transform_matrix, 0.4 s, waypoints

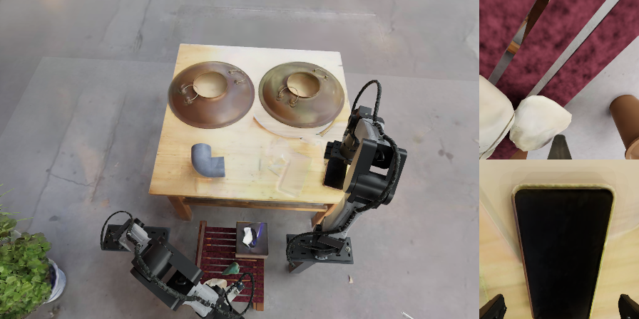R 293 -384 529, -1 0 -100, -26 -97 1, 92. L -184 32 331, -3 0 -100, -77 -63 2, 0. Camera -193 -42 1437, 47 2 -88, 5 -100 1
right matrix: 0.966 -0.259 -0.008 0.293 -0.259 -0.966 -0.003 -0.384 -0.007 0.005 -1.000 0.529; gripper: 0.092
left matrix: 0.634 -0.773 -0.028 -0.184 -0.773 -0.635 0.000 0.032 -0.018 0.021 -1.000 0.331; gripper: 0.000

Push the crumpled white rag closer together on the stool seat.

right gripper: 0.093
left matrix: 0.636 -0.772 -0.004 -0.186 -0.772 -0.636 0.008 0.034 -0.009 -0.002 -1.000 0.366
